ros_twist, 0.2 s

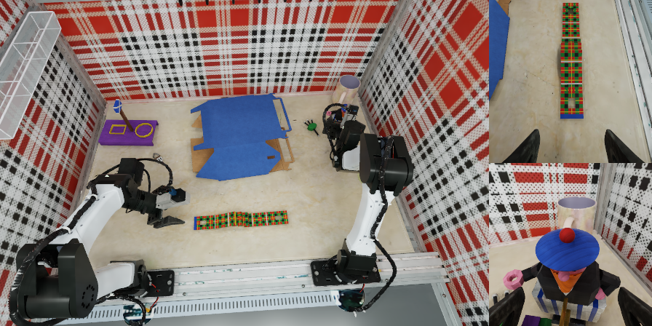R 531 -414 85, 93 -28 -25, -29 -96 0, 93. L 186 178 114, -1 -70 -71, -100 1 0, 65. Camera -111 3 874, 51 -3 -86, -6 -100 0

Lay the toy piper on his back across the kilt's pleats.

right_twist: {linear: {x: 0.036, y: -0.011, z: -0.012}, angular: {x: 0.02, y: 0.00, z: -0.01}}
right_gripper: {position: 0.094}
left_twist: {linear: {x: 0.000, y: 0.000, z: 0.000}, angular: {x: 0.00, y: 0.00, z: 0.00}}
left_gripper: {position: 0.066}
